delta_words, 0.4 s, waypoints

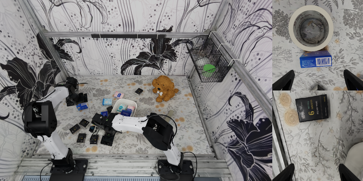R -174 820 293, -23 97 2, 15 2 99, 80. L -412 796 541, -4 96 28, 97 -3 25, 90. Camera 888, 0 77 63, 100 0 0

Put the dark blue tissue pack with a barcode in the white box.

R right 164 up 48 away 13 tipaway 3 cw 27 tipleft 6 open 1 L left 5 down 8 away 6 tipnear 1 ccw 2 tipleft 1 open 1
